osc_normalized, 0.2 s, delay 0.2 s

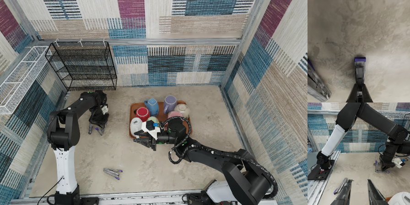R 223 16 229, 9 99 -7, 100 -9 0, 27. L 412 247 24, -8 0 -100, -14 -99 1, 8. Camera -123 -58 883, 64 -1 -77, -3 -100 -2

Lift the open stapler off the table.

[0.000, 0.000, 0.000, 0.000, 0.000, 0.000, 0.40, -0.001, 0.001, 0.029, -0.003, -0.014, -0.002, 0.51]
